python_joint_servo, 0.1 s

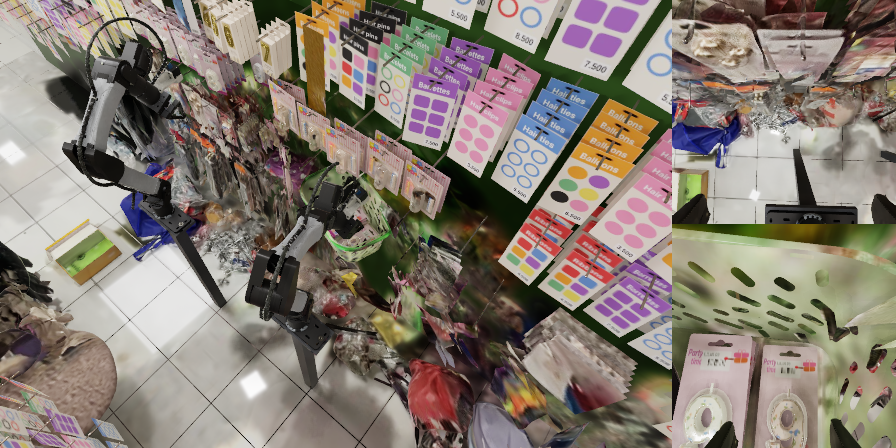R joints 18 68 43 -26 22 22, 316 -271 936, 66 -17 -73, -21 -98 4, 54. L joints 22 64 91 -91 9 19, 195 362 1111, 47 2 -88, 2 -100 -1, 93. Camera -260 -670 2002, 42 34 -84, 63 -78 0
right.servo_j([0.314, 1.191, 0.745, -0.454, 0.376, 0.382])
right.gripper.move(0.054)
left.servo_j([0.389, 1.109, 1.584, -1.582, 0.160, 0.335])
left.gripper.move(0.093)

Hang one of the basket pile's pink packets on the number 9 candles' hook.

right.servo_j([0.361, 1.295, 0.735, -0.351, 0.474, 0.475])
right.gripper.move(0.053)
